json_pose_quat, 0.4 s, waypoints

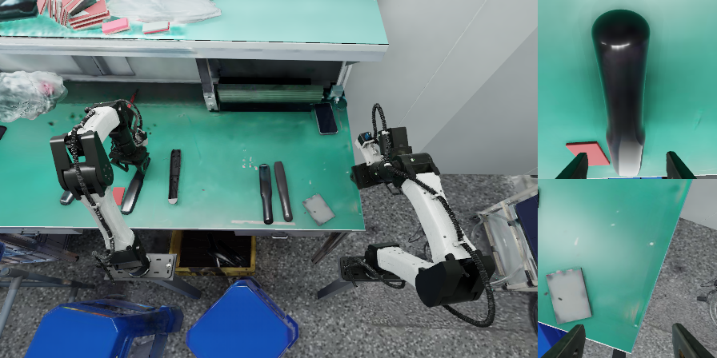R 248 -317 177, 40 14 -91, 33 -94 1, 64. L 321 434 50, -25 4 -97, -13 -99 0, 58. Camera -168 -17 951, 45 -2 -89, 0 -100 2
{"right": {"position": [0.248, -0.317, 0.177], "rotation": [0.034, -0.962, -0.165, -0.213], "gripper": 0.064}, "left": {"position": [0.321, 0.434, 0.050], "rotation": [0.010, -0.990, 0.066, 0.127], "gripper": 0.058}}

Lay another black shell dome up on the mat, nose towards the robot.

{"left": {"position": [0.324, 0.435, 0.025], "rotation": [0.009, -0.989, 0.067, 0.129]}}
